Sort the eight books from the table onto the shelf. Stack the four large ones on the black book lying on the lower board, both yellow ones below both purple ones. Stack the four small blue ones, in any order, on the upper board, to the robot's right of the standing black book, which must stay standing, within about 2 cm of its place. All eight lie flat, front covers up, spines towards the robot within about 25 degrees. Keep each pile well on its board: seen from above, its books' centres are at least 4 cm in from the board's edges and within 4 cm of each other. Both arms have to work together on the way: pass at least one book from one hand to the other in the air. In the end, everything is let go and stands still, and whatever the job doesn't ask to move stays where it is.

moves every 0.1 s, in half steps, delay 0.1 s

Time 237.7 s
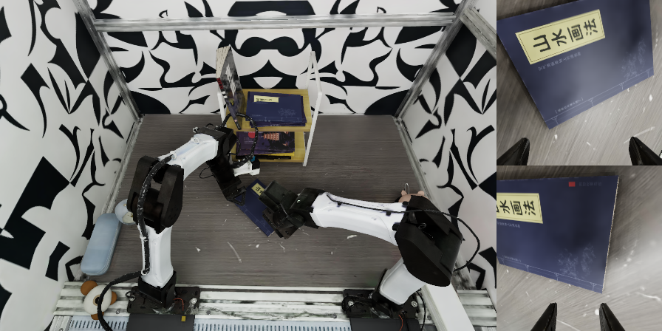C554 R515703338475594524566535433035 L487701361534592478538466414086

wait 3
R501524496 L500526498
R503548492500502500500 L501550496
R505560489 L501560496
R507562491 L501560496
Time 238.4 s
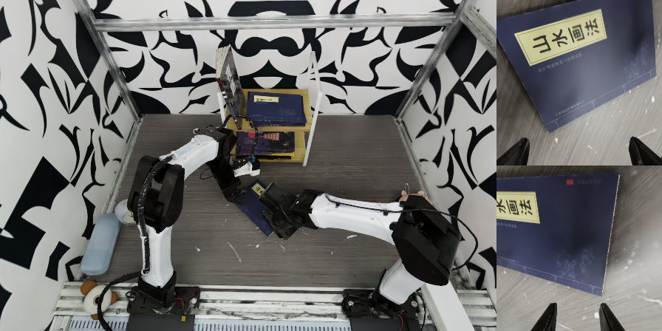C554 R515708337477594524566533433035 L487705361534591477538465415086

R502542498 L505544503
R499528504 L505534503
R502524500 L504530499
R509528495500500500500 L499530494500500502500
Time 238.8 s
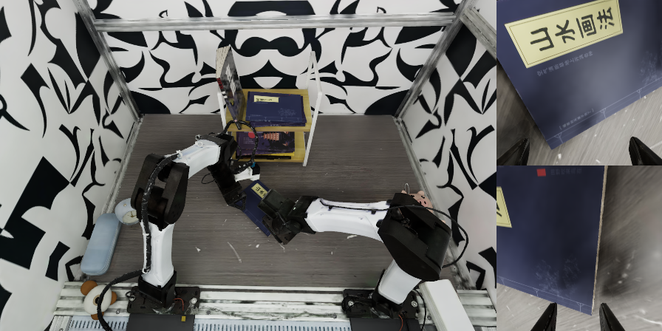C554 R515712337476594524566534433035 L487710361534592478538466414086

R519532489495500495500 L498530488497500505500
R522534487493500491500 L496532484495500507500
R519532489493500491500 L497530478495500507500
R517530492493500491500 L500528472493500507500
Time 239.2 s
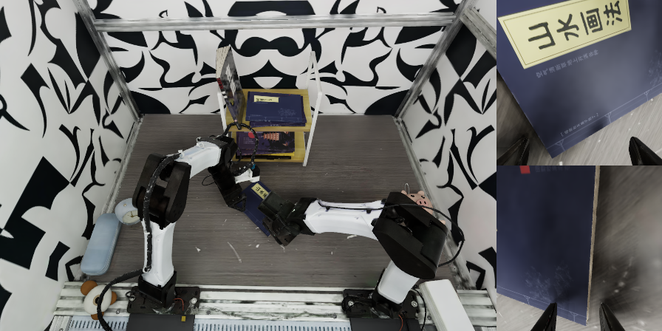C554 R516715337478595523566532432035 L487712361533592477538465415086

R508522501495500495500 L504528467493500507500
R501520508497502496500 L507528461493500505500
R496516513500502498500 L510526456491500505500
R494512515500502500500 L513526450486502504500
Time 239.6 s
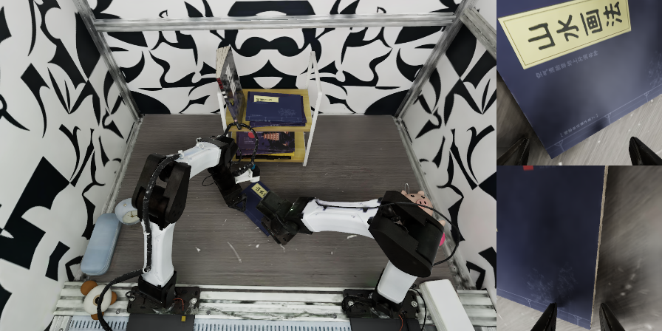C554 R514715338478595523566532432035 L488712361534592478538466414086

R494508517502502502500 L513524448484502502500
R494506517505502503500 L509524448482502502500
R491502519507502507500 L509522446482502500500
R489500522507502507500 L510522444480502501500
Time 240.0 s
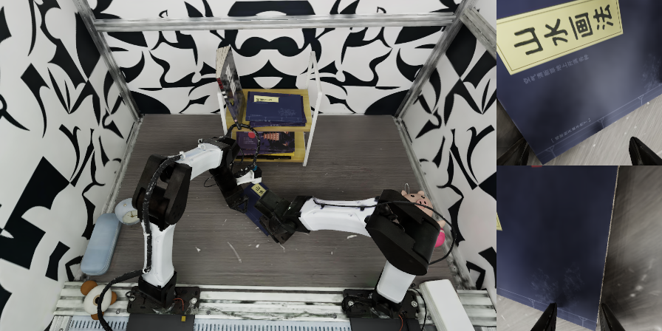C554 R513715338478595523566532432035 L489712360534592478538465414086

R485498524509502509500 L512520444480502499500
R482494529510502513500 L514518442478502499500
R478490531512502514500 L518516439477502497500
R476490532512502514500 L518514439477504497500
R476490530512502514500 L518514439477504497500
R476490530512502514500 L518514439477502497500
R476490530512502514500 L518514439477502497500
R476490530512502514500 L518514439477502497500
R476490530512502514500 L518514439477504497500
R476490530512502514500 L518514439477504497500
R476490530512502514500 L518514439477504497500
R476490530512502514500 L518514439477502497500
R468472531508498525500 L520500443481502493500
R458454532503496536500 L525486444484504488500
R450436535500494544500 L527472448488504484500
R442420536499492553500 L532458451489504479500
R446404536496492557500 L534444451493504477500
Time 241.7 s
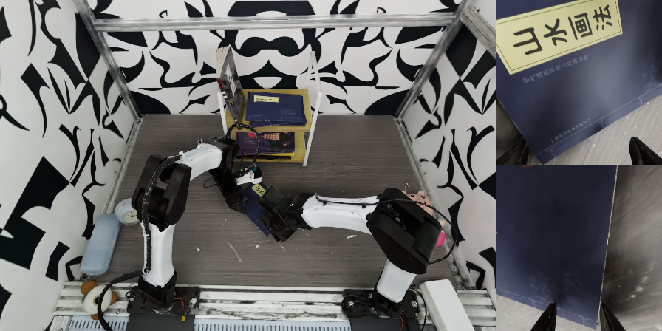C554 R513715338472595515564530429035 L489712360534592479538466414087

R453392539491490564500 L534432453494504473500
R459388538487490564500 L536428453496504470500
R463388537485490565500 L536430453496504468500
R464392535485488565500 L536434453494506471500
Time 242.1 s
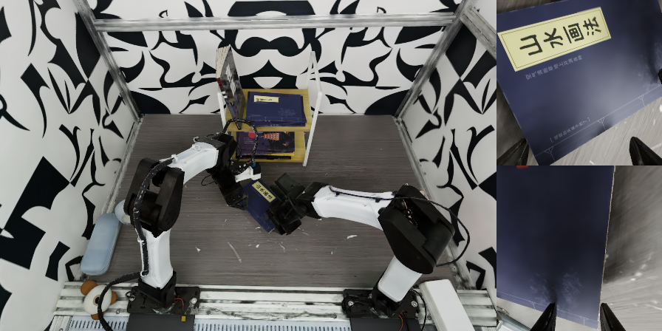C554 R514708340453588498557529423035 L490703361540590485537470412087

R468392533485488565500 L536436455494506471500
R472394532485488565500 L536438457496506470500
R474396532485490565500 L537438459496506470500
R478402529483490565500 L539438462498508468500
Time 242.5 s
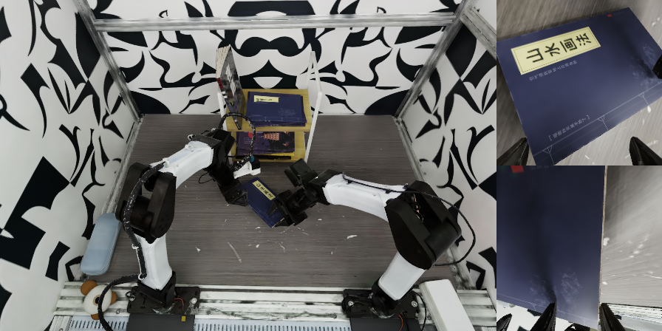C554 R516702341439578486551526418035 L490698361545589490536471411087

R482412527481490563500 L541442464500508468500
R485422522478490562500 L545446472506504471500
R489426520476490562500 L546448480512502472500
R490432517480490557500 L546454484519496475495
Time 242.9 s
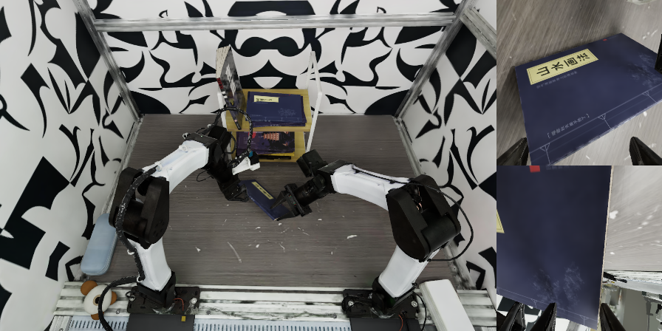C554 R517696343424560475546522414035 L491693363550587496536476410087

R492438517481492551500 L549460489525492478495
R492448515488494542500 L547470489530488484492
R492452517493496537500 L545476492533486489494
R491458519502498530500 L544484494533484493500
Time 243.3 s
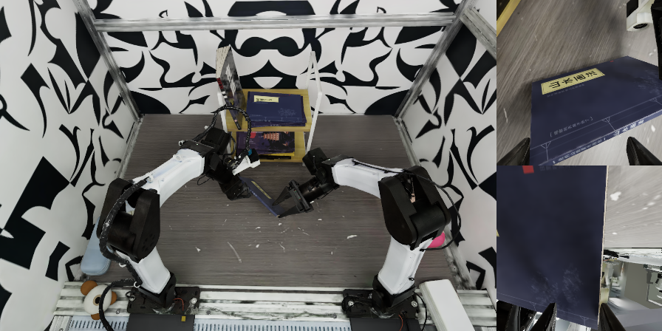C554 R518694344418547467545516412035 L493690365552584514542488410079

R489460522506500525500 L540488495532482496500
R489462520509500521500 L536490497534480495500
R489462520507500521500 L534488497534478497500
R488464518507500519500 L534488497536482497500
